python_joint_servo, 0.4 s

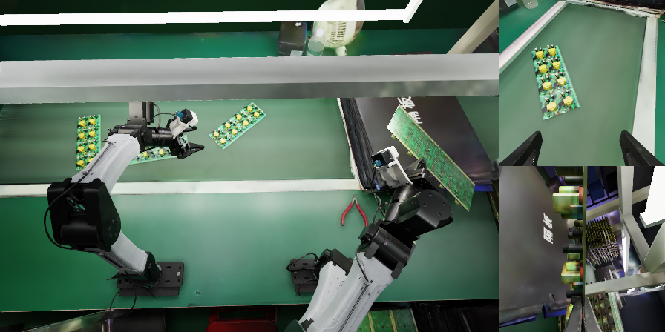R joints -42 36 40 -10 -6 -69, 228 -451 322, 80 -58 -13, -12 -37 92, 3. L joints -2 104 74 -31 49 53, 412 127 147, 29 -76 -58, -93 -36 0, 77. Camera 0 -38 859, 40 -1 -92, -2 -100 0
right.servo_j([-0.731, 0.636, 0.690, -0.180, -0.098, -1.208])
right.gripper.move(0.003)
left.servo_j([-0.036, 1.814, 1.297, -0.544, 0.854, 0.924])
left.gripper.move(0.077)

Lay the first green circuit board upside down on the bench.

right.servo_j([-0.955, 0.671, 0.632, -0.069, -0.103, -1.223])
right.gripper.move(0.000)
left.servo_j([0.022, 1.892, 1.414, -0.783, 0.779, 1.111])
left.gripper.move(0.078)
